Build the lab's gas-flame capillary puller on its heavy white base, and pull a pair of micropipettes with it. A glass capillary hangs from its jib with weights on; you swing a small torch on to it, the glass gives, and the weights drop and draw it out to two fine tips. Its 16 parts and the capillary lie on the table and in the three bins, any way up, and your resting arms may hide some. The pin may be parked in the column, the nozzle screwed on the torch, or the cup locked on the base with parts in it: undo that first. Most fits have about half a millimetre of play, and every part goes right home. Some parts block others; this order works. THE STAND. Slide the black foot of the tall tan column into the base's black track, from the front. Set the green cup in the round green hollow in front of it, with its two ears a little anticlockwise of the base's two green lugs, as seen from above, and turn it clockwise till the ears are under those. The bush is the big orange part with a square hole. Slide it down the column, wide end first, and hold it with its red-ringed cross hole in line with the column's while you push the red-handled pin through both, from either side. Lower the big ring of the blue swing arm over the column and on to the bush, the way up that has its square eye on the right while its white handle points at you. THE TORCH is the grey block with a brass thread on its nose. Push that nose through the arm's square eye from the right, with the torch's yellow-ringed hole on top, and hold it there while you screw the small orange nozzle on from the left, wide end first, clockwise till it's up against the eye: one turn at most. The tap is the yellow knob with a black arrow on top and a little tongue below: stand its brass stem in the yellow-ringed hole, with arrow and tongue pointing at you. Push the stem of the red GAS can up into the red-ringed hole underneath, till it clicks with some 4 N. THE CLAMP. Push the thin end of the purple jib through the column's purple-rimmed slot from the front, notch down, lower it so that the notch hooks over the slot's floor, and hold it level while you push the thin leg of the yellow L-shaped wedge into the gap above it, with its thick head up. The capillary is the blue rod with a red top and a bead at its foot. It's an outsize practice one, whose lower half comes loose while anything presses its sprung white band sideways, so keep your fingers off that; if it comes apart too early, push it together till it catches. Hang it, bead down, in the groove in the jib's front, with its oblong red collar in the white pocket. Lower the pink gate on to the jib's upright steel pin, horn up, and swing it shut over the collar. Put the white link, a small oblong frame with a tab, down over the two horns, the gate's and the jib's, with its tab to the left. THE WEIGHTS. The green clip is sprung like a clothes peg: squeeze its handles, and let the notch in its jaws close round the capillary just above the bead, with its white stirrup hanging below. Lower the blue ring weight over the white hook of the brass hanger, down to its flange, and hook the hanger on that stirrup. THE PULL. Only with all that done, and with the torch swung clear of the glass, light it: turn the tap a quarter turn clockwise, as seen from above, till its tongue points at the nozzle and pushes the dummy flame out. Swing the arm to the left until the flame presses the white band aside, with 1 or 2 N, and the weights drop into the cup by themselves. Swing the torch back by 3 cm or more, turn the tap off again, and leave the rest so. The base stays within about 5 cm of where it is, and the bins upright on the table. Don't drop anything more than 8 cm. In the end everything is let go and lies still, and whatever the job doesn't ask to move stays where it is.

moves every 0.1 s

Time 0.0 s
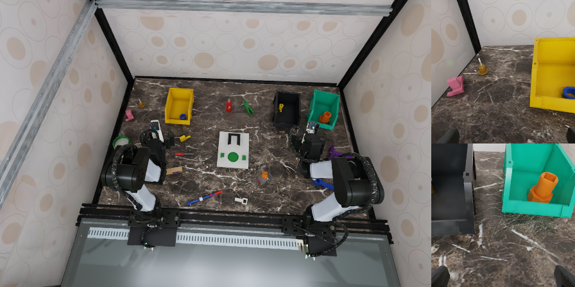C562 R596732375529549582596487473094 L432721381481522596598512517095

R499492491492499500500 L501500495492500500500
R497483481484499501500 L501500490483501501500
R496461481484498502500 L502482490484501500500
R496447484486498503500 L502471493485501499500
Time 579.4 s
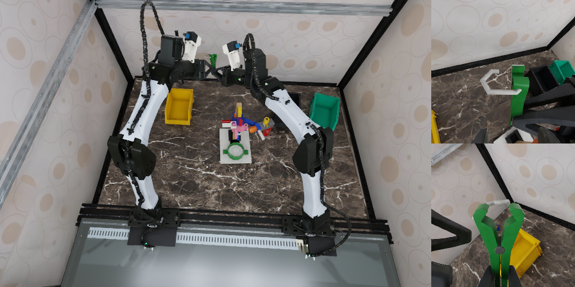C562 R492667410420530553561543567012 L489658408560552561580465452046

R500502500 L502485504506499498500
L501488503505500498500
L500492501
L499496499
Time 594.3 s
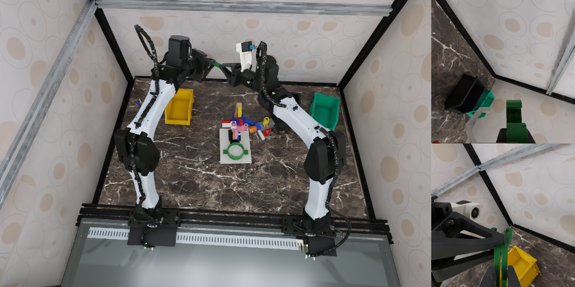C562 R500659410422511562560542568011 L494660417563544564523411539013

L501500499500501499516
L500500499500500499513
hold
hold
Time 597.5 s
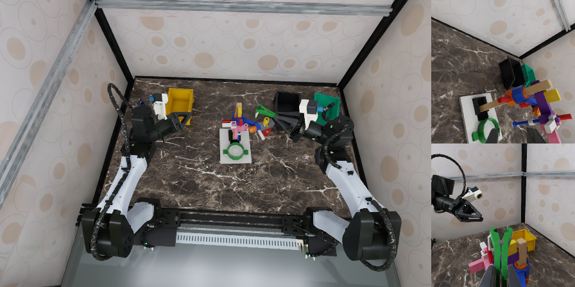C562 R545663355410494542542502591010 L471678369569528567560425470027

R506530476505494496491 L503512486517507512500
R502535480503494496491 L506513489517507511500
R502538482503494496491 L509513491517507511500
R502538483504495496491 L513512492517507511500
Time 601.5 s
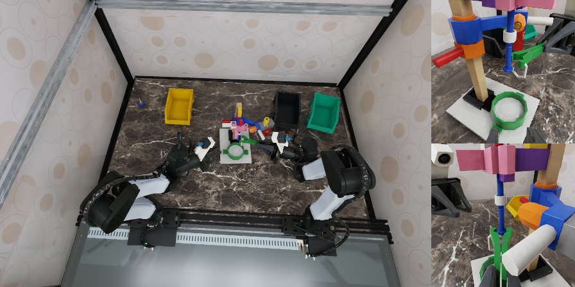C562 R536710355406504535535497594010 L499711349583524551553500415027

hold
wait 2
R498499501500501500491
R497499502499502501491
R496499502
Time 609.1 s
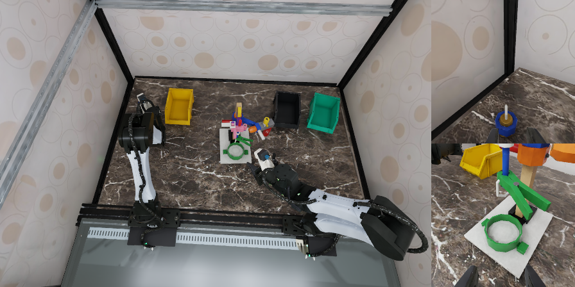C562 R531718341445538575580497560042 L409728423449511585586498552027

R498489505501502503500 L494511501
R499494503 L495509501501499501500
R499497501 L495509500
R499498501 L495508500
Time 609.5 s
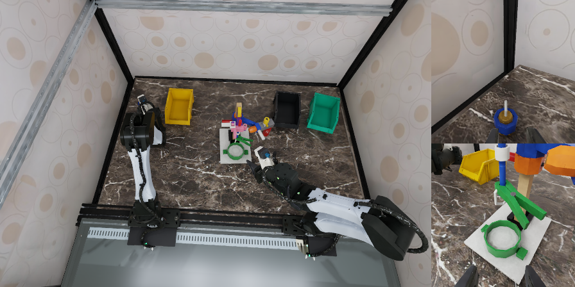C562 R530716342446536576581498559042 L408731424449511585586498552027

L494510499
L494511499499499500500
L494508498
L494505498
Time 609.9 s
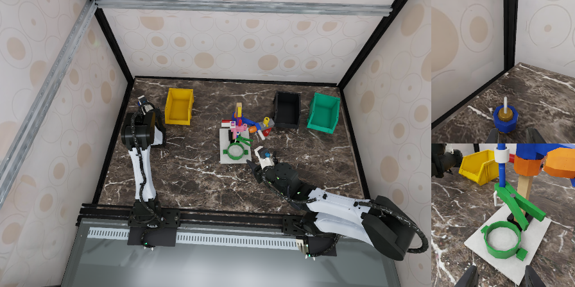C562 R530716342446536576581498559042 L408733425449511585585498552027

L495504497
L495504497
L495504497
L495504497
L496504497
L498504498
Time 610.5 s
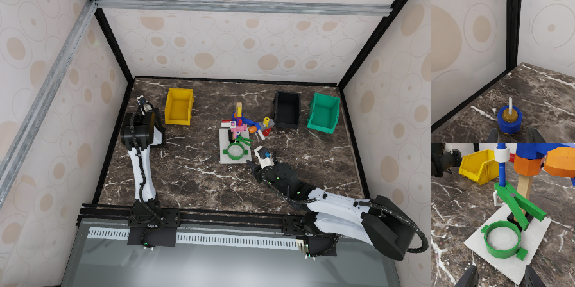C562 R530716342446536576581498559042 L406734424448511584585498553027

L500503499
L501502499
hold
hold
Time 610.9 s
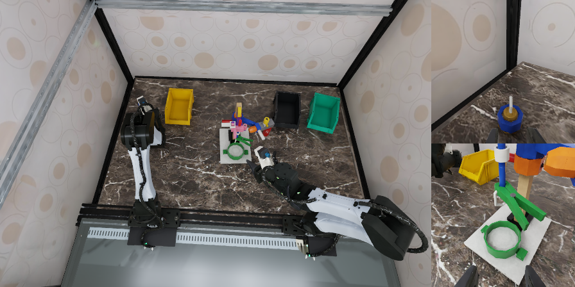C562 R530716342446536576581498559042 L406734424448511585585498553027

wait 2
L501501499
L498505504499501500493
L496509509499501500493
L495508509
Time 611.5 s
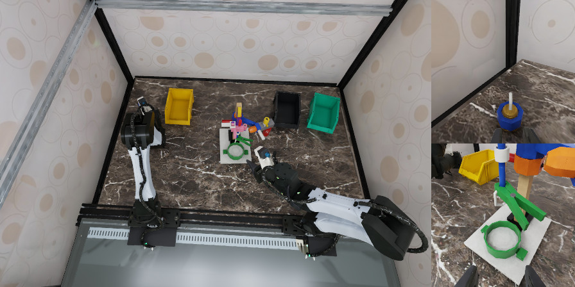C562 R530716342446536576581498559042 L406736425448512585585498552020

L493504512
L494499513
L493499514
L495501511
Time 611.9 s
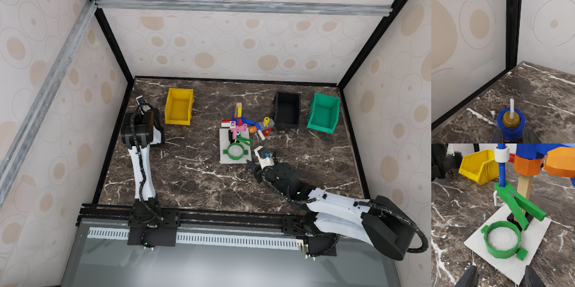C562 R530716342446536576581498559042 L404737427448511585585497552020

L495502509
L495501510
L495500511
L494500512
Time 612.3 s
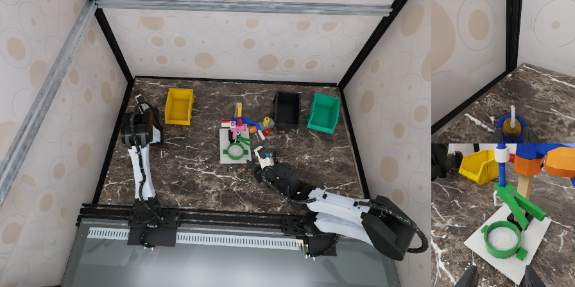C562 R530716342446536576581498559042 L403737430449510585585497552020

L495501509499500501500
L496502507
L498502505
L498500505
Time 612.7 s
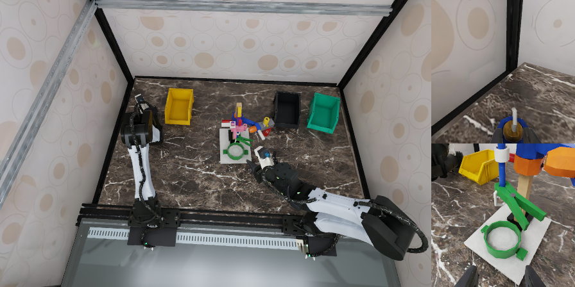C562 R530716342446536576581498559042 L402738430449511585585497552020

L498498505
L498498505
L499499503
hold
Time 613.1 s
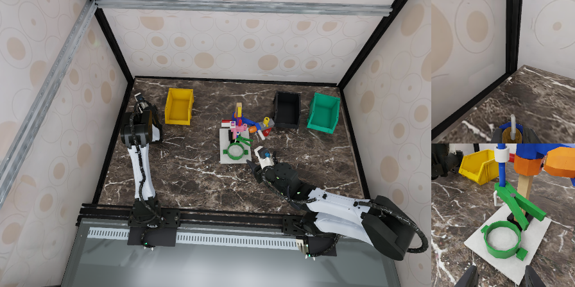C562 R530716342446536576581498559042 L402737431449510585585498552020

hold
hold
hold
hold
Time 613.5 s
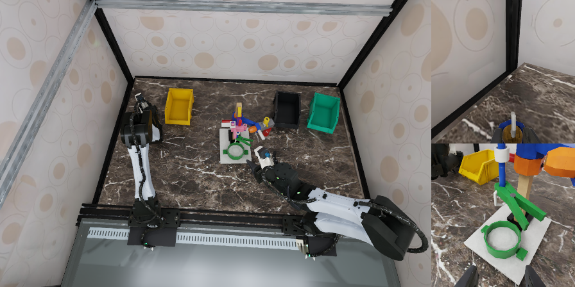C562 R530716342446536576581498559042 L402737431449511585585499552020

hold
L500499501500500500480
L500499501500500500480
L500499500500500500494
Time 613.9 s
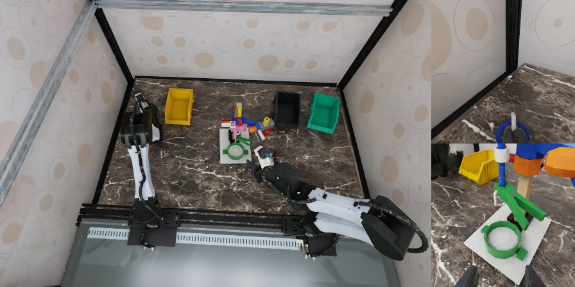C562 R530716342446536576581498559042 L402737432448511585585499552003

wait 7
L501498500
L501496501499501500498
L504492495498504500498
L507488490497507501498
L513481487494514501498
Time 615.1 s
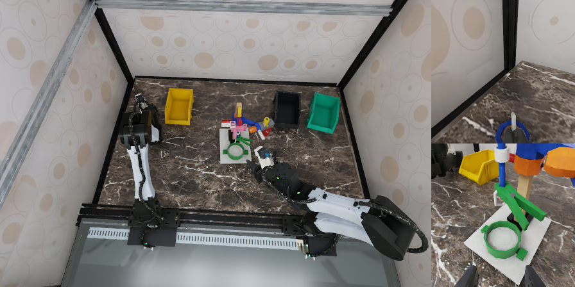C562 R530716342446536576581498559042 L403737430452514587588500548003

L518474488493520502498
L520467487494524502498
L522462486497525503498
L523459482499526503498
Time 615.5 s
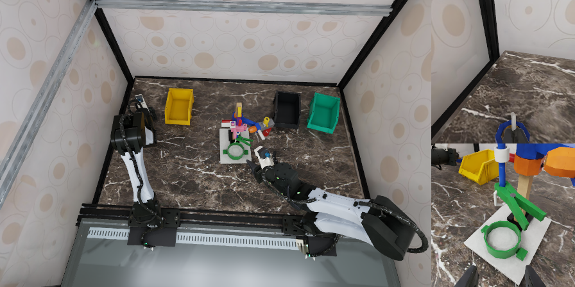C562 R530716342446536576581498559042 L407734423470524592595504529003

L525460479501526502498
L528464474501526502498
L529467471501526502498
L532470468502527501498
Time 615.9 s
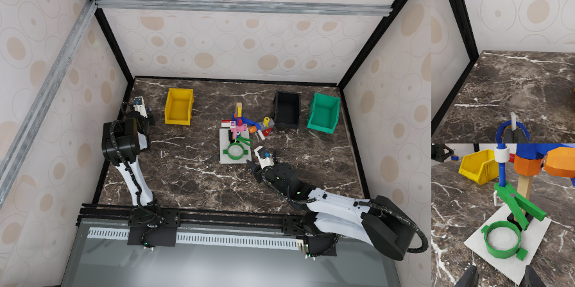C562 R530716342446536576581498559042 L413728413492529595600504507003

L534471467503527501498
L527475477504521501498
L528477476505520501498
L529478472505520501498
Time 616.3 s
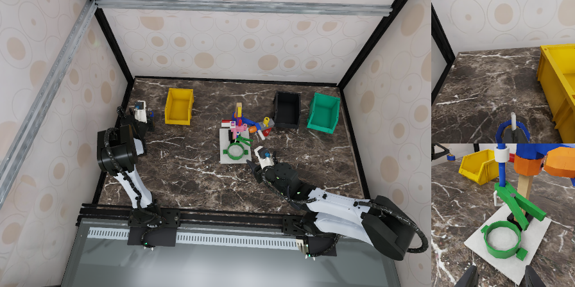C562 R530716342446536576581498559042 L420724404512530595599502487003

L524480473505517501498
L528479474506518500498
L532479474507520500498
L527483478506516500498
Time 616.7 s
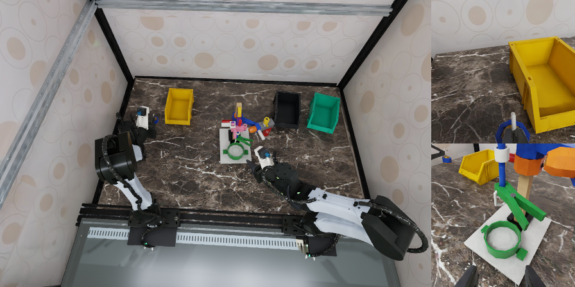C562 R530716342446536576581498559042 L427722395527530592596500472003

L533484481506517500498
L539485485507519499498
L536486487506517499498
L540486486507520499498
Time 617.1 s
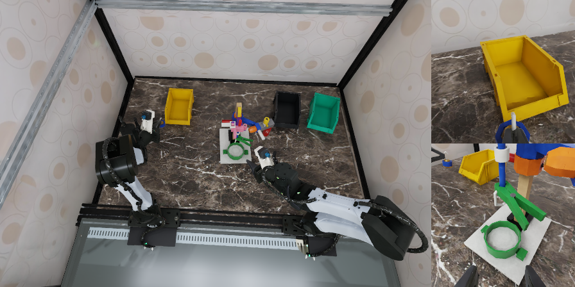C562 R530716342446536576581498559042 L435722390540529587591498459003

L542484486508522499498
L547484484508524498498
L550485482508526498498
L550486481508526498498
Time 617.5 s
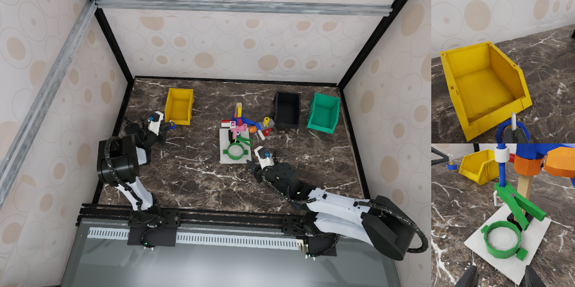C562 R530716342446536576581498559042 L447721386558525577581496441003

L548487480508526497498
L547489479507526497498
L547491478507527497498
L547493477506527497498
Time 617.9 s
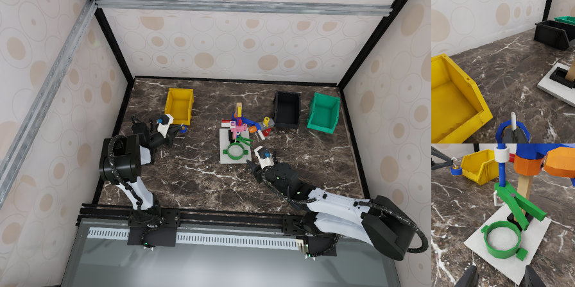C562 R530716342446536576581498559042 L460720380575521562564495424003

L546492478506527496498
L546491480507526496498
L545490481507526496498
L544490480507526495498
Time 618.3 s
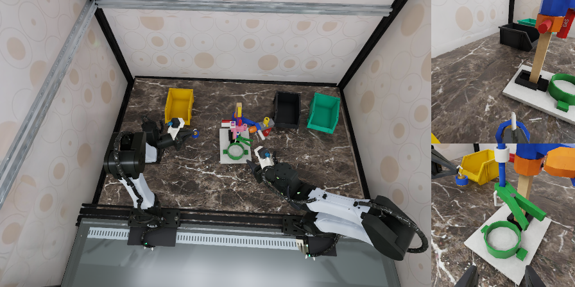C562 R530716342446536576581498559042 L473721374589518543544494411003

L543490480507526495498
L543491479506526495498
L543492478506526495498
L542490478506526495498
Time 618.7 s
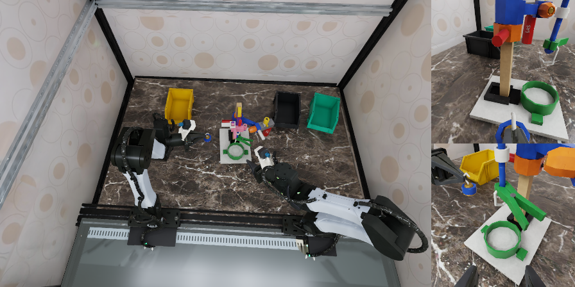C562 R530716342446536576581498559042 L486720369597513521522495403003

L541489479506525495498
L539490483505522495498
L535494486504518496498
L529498489502513497498
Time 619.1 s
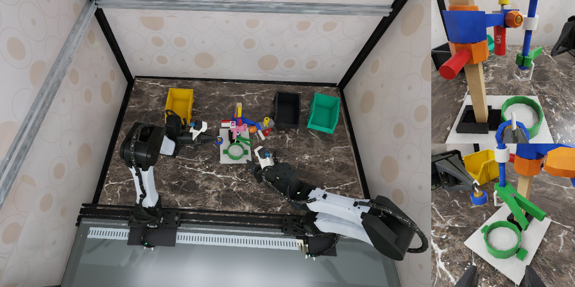C562 R530716342446536576581498559042 L498719365600509502502498400003

L524497492501508498498
L520496495501505498498
L517495498501503498498
L515496501
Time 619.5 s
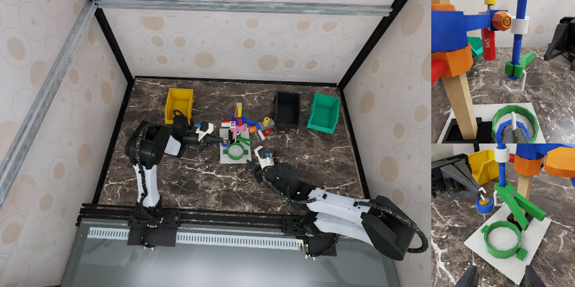C562 R530716342446536576581498559042 L503719363600508496496498400003

L511496502
L510496501
L510497500
L512498499501501500498
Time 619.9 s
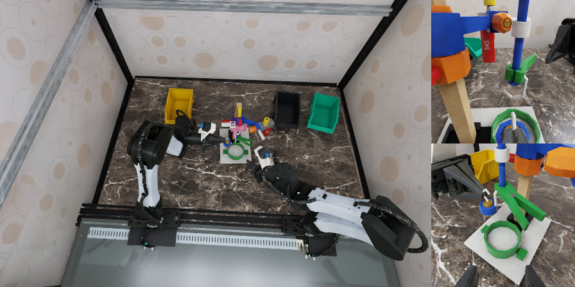C562 R530716342446536576581498559042 L506718362600508496496498400003

L513498499
L510498500
L506499501
L504500501
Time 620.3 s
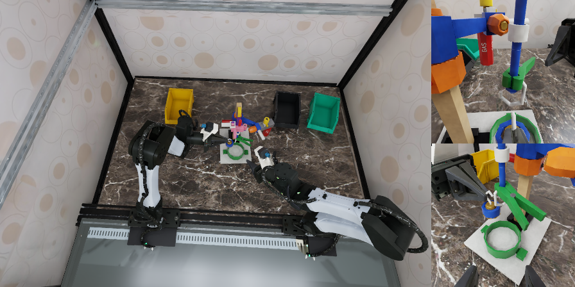C562 R530716342446536576581498559042 L508718362600508495495499400003

L504500501
L504500501
L503500500
L503499500
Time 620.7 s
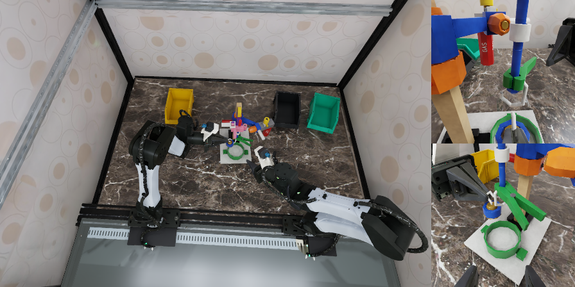C562 R530716342446536576581498559042 L508718362600508495495499400003

L502499500
hold
hold
hold
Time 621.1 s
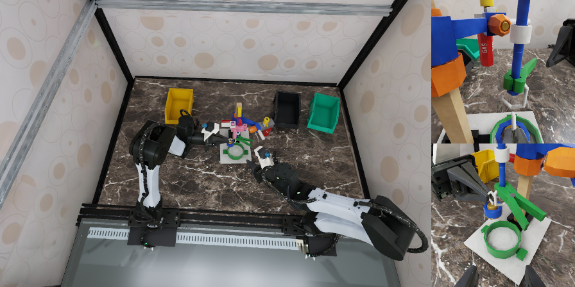C562 R530716342446536576581498559042 L509718362600508495495499400003

hold
L502500500501500499498
L505500501
L507500500
L507498501
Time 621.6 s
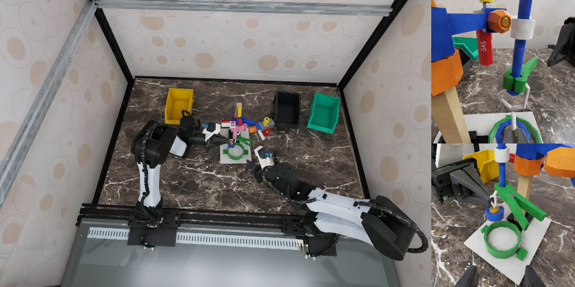C562 R530716342446536576581498559042 L510719362600508495495498400003

L507497501
L506497501
L506497501
L506497501
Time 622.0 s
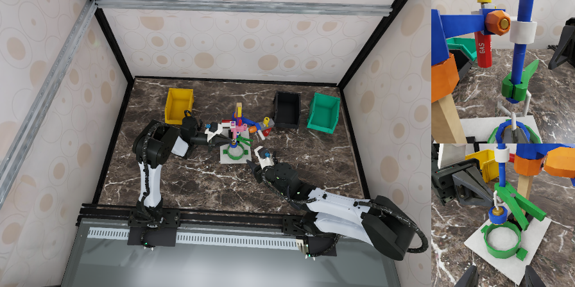C562 R530716342446536576581498559042 L512719362600508495495498400003

L506497501
L505498501
L503498501
L502498501501500499498
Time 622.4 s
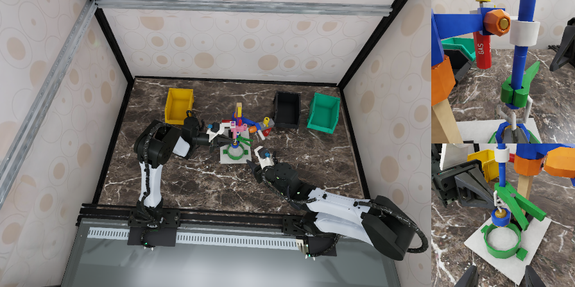C562 R530716342446536576581498559042 L514719362600508495495498400003

L501497501
L501497501
L501496501
L501496501
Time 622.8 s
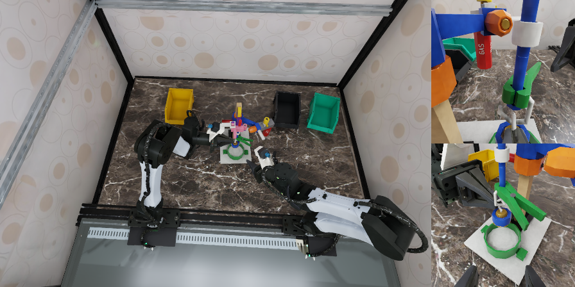C562 R530716342446536576581498559042 L514719362600508495495497400003

L500497501
hold
hold
hold
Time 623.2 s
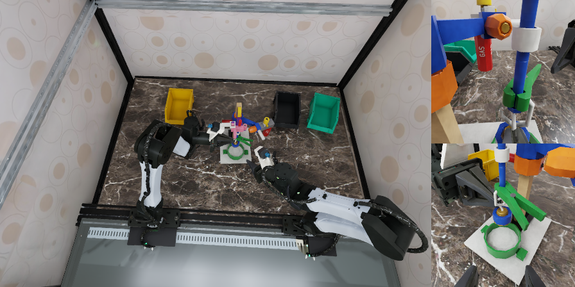C562 R530716342446536576581498559042 L514718362600507495495499400003

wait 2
L500502500
L500503500
L500504500
L500505500
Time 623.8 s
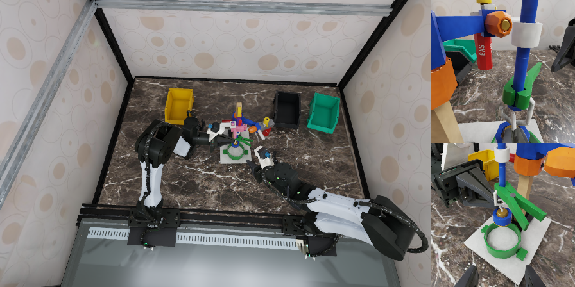C562 R530716342446536576581498559042 L514719362600507495495499400003

L500504500
L500504500
L500503500
L500502500
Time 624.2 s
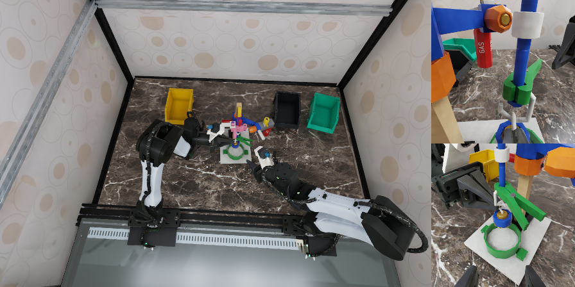C562 R530716342446536576581498559042 L514720362600507495495499400003

hold
hold
hold
hold
R511502489497500496500 L500501500500501500524
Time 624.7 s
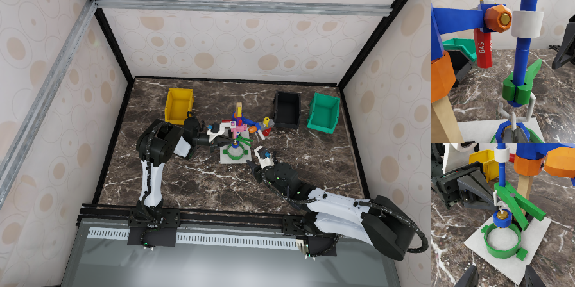C562 R530716342446536576581498559042 L514720362600507495495499400006

R522504479493501491500 L500501500500500500524
R529506472491502489500 L500501499499500500517
R528502470492501489500 L500504498
R526500471493501489500 L499505498
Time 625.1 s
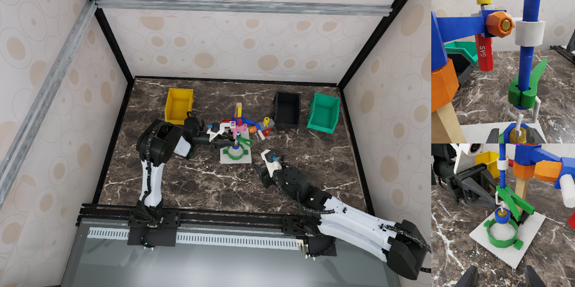C562 R536710335445537575580497560042 L514719363600506495495501400026

R524494472495500491500 L499505498
R517484483496497487500 L499504498
R511479493496494483500 L499503498
R506490498496494483500 L499503498
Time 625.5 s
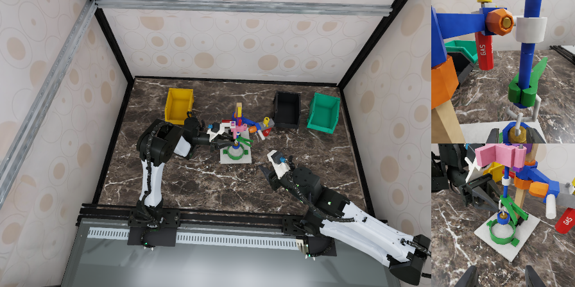C562 R539698330445540573578492563042 L514720363600506495495500400026

R503495502495492481500 L499503496499501501500
R502497504493490478500 L499504495499502501500
R501489510492488477500 L487503496
R500484511492486477500 L475502497
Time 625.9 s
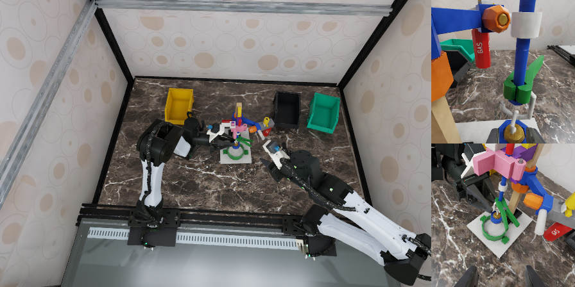C562 R539692335449553568571481568042 L513721361600507493493498400026

R502486510489483478500 L466500500500499501500
R503488508487481479500 L462496504501495502500
R506489510485479481500 L470489500503493502500
R506491509483477483500 L479485495504491503500
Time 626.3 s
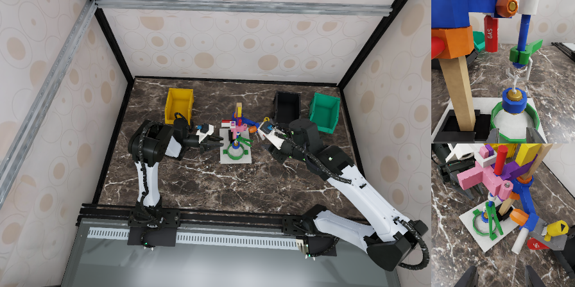C562 R540683346453568556558476578042 L502722362600509499500495400026

R509490510482476488500 L486487493503490503500
R510491510482477492500 L487490497502489504500
R509497503483480495500 L489492502502489504500
R510502502483481497500 L486491499502486505500
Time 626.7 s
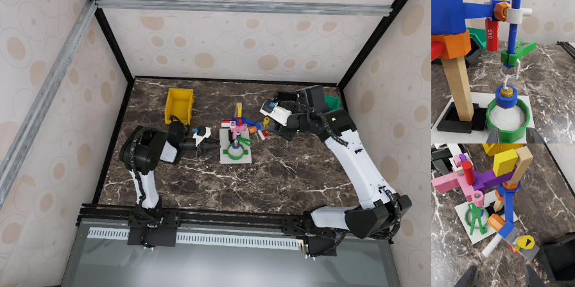C562 R544677357452577541544480588042 L499720359599513507508494401026

R512505505483482498500 L484491494501482506500
R513505508484484499500 L483491492501482506500
R510513506485486498500 L485490494501481507500
R505517500486488498500 L487492496500482507500
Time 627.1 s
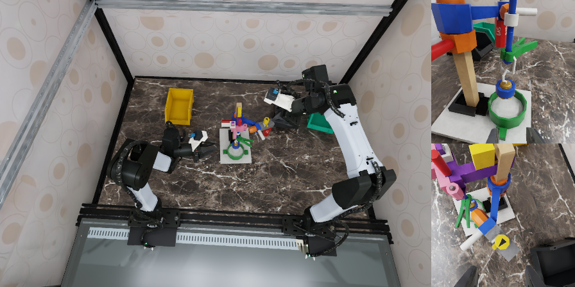C562 R548677367450582529533487593042 L495717355596518523524496403026

R503518498488490498500 L488494495498483506500
R503515496489493498500 L490497496498486505500
R501513492490495499500 L493497496499489504500
R499511489491497500500 L495495496500492503500
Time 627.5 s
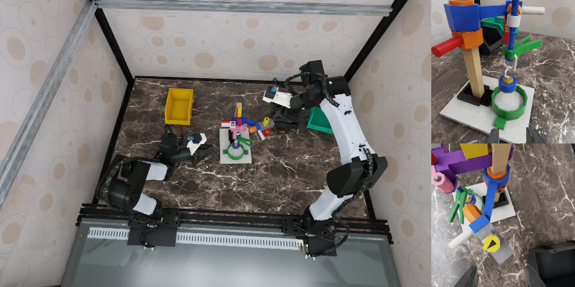C562 R549680371451584523527489596042 L493715352592523533535496406026

R498510487492498501500 L497492496502494502500
R497510488492499501500 L498492496502495501500
R496511489492499501500 L498493496502496501500
R496512490492499501500 L499493495502496500500
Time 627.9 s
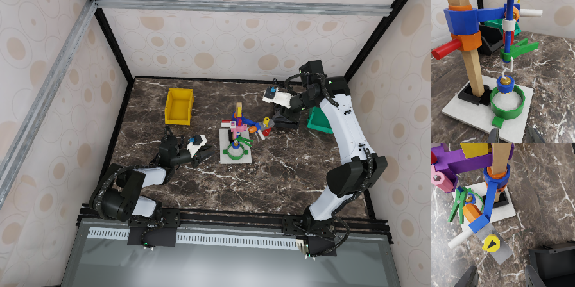C562 R549680371451584523527489596042 L493714350590524536537497407026

R497514491492500501500 L498491496503496500500
R497514490491500501500 L499492496503497500500
R497514489491500501500 L498493499503497500500
R497513489491500501500 L498495501502498500500
